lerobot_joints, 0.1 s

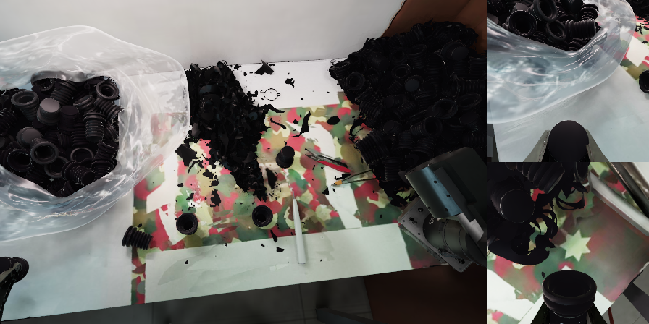R joints 24 70 41 -53 19 73, 211 -277 73, 25 -25 -93, -76 -65 -3, 27. L joints 63 57 20 -38 60 81, 197 375 88, 83 -28 -49, -38 -92 -11, 26. Camera 148 48 541, 39 -7 -92, -9 -100 4
{"right_j1.pos": 24.3, "right_j2.pos": 70.2, "right_j3.pos": 41.3, "right_j4.pos": -53.2, "right_j5.pos": 19.5, "right_j6.pos": 72.6, "right_grip.pos": 30, "left_j1.pos": 62.9, "left_j2.pos": 57.4, "left_j3.pos": 19.7, "left_j4.pos": -37.8, "left_j5.pos": 59.7, "left_j6.pos": 80.6, "left_grip.pos": 28}

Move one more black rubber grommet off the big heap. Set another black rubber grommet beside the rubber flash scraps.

{"right_j1.pos": 27.3, "right_j2.pos": 69.0, "right_j3.pos": 37.9, "right_j4.pos": -50.9, "right_j5.pos": 18.4, "right_j6.pos": 66.2, "right_grip.pos": 18, "left_j1.pos": 50.6, "left_j2.pos": 43.8, "left_j3.pos": 15.3, "left_j4.pos": -37.3, "left_j5.pos": 47.7, "left_j6.pos": 55.6, "left_grip.pos": 16}
